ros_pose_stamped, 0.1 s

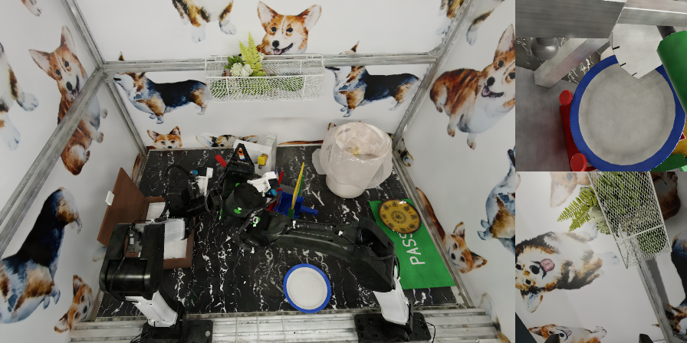R 355 112 385, 99 -7 14, 15 38 -91, 42. L 386 154 157, 52 -82 -22, -47 -49 73, 42. Camera -128 69 894, 63 -1 -77, -3 -100 -1
right_pose: {position: {x: 0.3553, y: 0.1118, z: 0.3853}, orientation: {x: -0.344, y: 0.561, z: -0.437, w: 0.614}}
right_gripper: {position: 0.0424}
left_pose: {position: {x: 0.3862, y: 0.1545, z: 0.1567}, orientation: {x: 0.779, y: -0.059, z: 0.374, w: 0.499}}
left_gripper: {position: 0.0423}

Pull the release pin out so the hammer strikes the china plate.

right_pose: {position: {x: 0.3653, y: 0.1242, z: 0.3253}, orientation: {x: -0.412, y: 0.542, z: -0.480, w: 0.553}}
right_gripper: {position: 0.0429}
left_pose: {position: {x: 0.3944, y: 0.1610, z: 0.1500}, orientation: {x: 0.790, y: 0.019, z: 0.303, w: 0.533}}
left_gripper: {position: 0.0436}
